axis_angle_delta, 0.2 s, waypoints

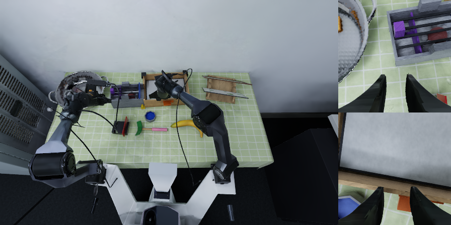R 388 -10 99, 25 4 -97, 27 -96 3, 26. L 327 288 183, 56 -7 -83, -12 -99 0, 20. Camera -142 -29 938, 46 -2 -89, 0 -100 2

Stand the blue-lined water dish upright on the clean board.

right position: -4.2 2.7 0.5; rotation: 0.55 -0.67 0.49 3.8; gripper: 2.6
left position: 0.0 0.0 0.1; rotation: -0.91 0.41 0.00 0.2; gripper: 2.0
